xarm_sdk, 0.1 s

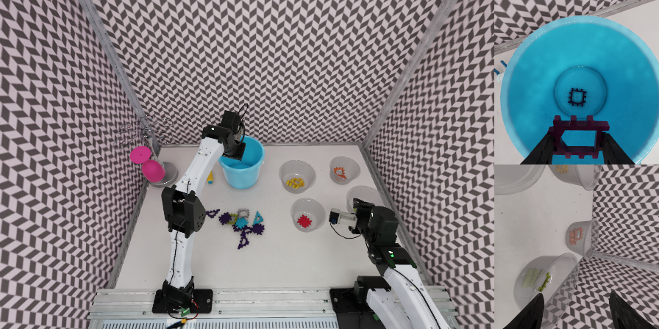R 276 -319 157, 87 -8 -49, 48 -3 87, 63. L 499 128 218, 47 -15 -87, -33 -95 -1, 47. Camera -103 74 892, 63 1 -78, 0 -100 -1
right.set_servo_cartesian([275.6, -318.9, 156.6, 119.0, 0.8, 85.5])
right.set_gripper_position(579)
left.set_servo_cartesian([499.2, 127.7, 218.4, -179.3, -29.9, -19.4])
left.set_gripper_position(434)

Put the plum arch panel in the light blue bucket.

right.set_servo_cartesian([275.1, -320.2, 158.7, 118.3, 0.7, 85.2])
right.set_gripper_position(582)
left.set_servo_cartesian([524.7, 117.1, 184.7, -180.1, -32.8, -19.6])
left.set_gripper_position(293)
